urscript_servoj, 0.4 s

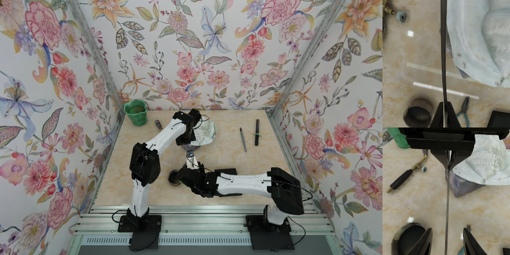R joints 73 100 66 -14 47 38, 244 68 158, 83 22 -51, 26 -96 1, 37. L joints -33 118 111 -76 -9 -46, 372 100 156, 20 8 -98, 24 -97 -3, 3. Camera -133 61 901, 64 0 -77, 0 -100 0
servoj([1.2687, 1.7446, 1.1496, -0.2416, 0.8187, 0.6652]) # right
rq_move(152) # right
servoj([-0.5756, 2.0604, 1.9425, -1.3348, -0.1636, -0.8056]) # left
rq_move(248) # left

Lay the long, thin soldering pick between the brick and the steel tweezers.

rq_move(155) # right
servoj([-0.5761, 2.0382, 1.9576, -1.3396, -0.1763, -0.8133]) # left
rq_move(255) # left
